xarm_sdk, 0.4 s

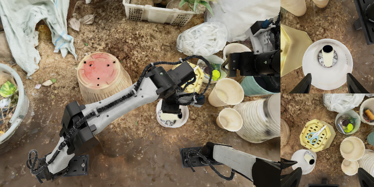R 280 -353 400, 46 0 -89, -1 -100 -1, 94. L 205 -182 225, -13 -46 -88, -97 26 1, 59. Camera 42 1 801, 36 -6 -93, -7 -100 4
right.set_servo_cartesian([279.5, -353.1, 399.5, -179.5, -27.6, -0.6])
right.set_gripper_position(850)
left.set_servo_cartesian([205.0, -182.4, 224.9, 179.6, -28.7, -104.9])
left.set_gripper_position(533)

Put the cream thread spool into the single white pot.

finish()
